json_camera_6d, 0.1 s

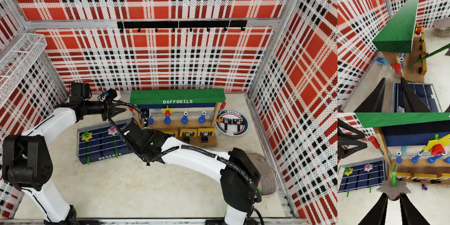R -98 88 798, -13 -17 98, 99 -1 13, 24. L -208 -26 877, 81 -4 59, 33 86 -39, 34. Camera 877, -1 -64 -77
{"right": {"position": [-0.098, 0.088, 0.798], "rotation": [0.008, -0.986, -0.168, 0.991, -0.014, 0.131], "gripper": 0.024}, "left": {"position": [-0.208, -0.026, 0.877], "rotation": [0.485, -0.513, -0.708, 0.330, 0.857, -0.395], "gripper": 0.034}}

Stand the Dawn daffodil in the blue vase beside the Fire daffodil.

{"right": {"position": [-0.093, 0.073, 0.789], "rotation": [-0.003, -0.973, -0.232, 0.996, -0.024, 0.091], "gripper": 0.000}, "left": {"position": [-0.205, -0.023, 0.870], "rotation": [0.465, -0.523, -0.714, 0.310, 0.852, -0.422], "gripper": 0.034}}
